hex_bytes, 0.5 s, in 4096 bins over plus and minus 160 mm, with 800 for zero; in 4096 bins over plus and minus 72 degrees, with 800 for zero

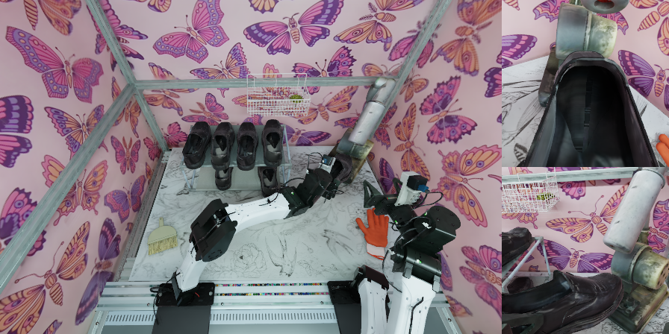R 386 517 364, -11 4 99, 99 3 11, 92. L 275 616 465, 62 32 72, 78 -15 -61, 68. Camera 868, -1 77 64, 100 1 0

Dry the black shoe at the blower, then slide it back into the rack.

8008008008008008000005297D78BA8839F9357B71
